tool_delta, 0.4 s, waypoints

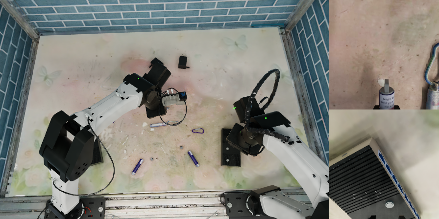R 243 773 151, -1 100 0, 84 1 -54, 20. L -26 785 292, 25 96 8, 17 3 -99, 12. Camera 828, -1 94 34, 100 2 0

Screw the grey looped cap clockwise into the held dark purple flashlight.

R501501500499501501501 L490508524496498501488
